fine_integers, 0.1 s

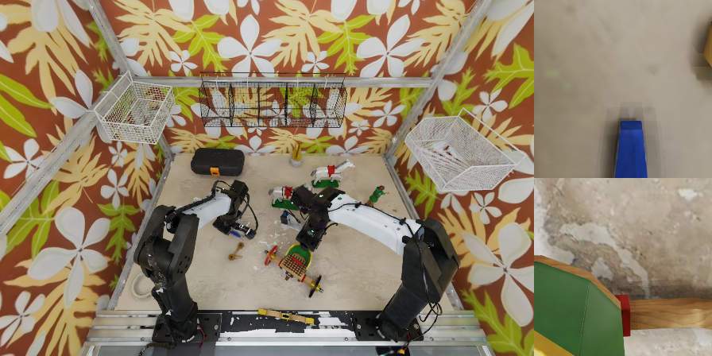R 220 -67 84, -18 16 -97, 79 -56 -24, 4. L 331 223 19, 13 20 -97, -86 52 -1, 41. Camera -50 65 799, 63 0 -78, 0 -100 0
21956,-6724,8423,-25898,-13256,1353,437,33070,22259,1938,-14369,25485,1665,4076

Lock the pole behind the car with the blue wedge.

21956,-6724,8423,-25897,-13262,1362,0,32680,22762,1240,-14604,25488,1758,3970
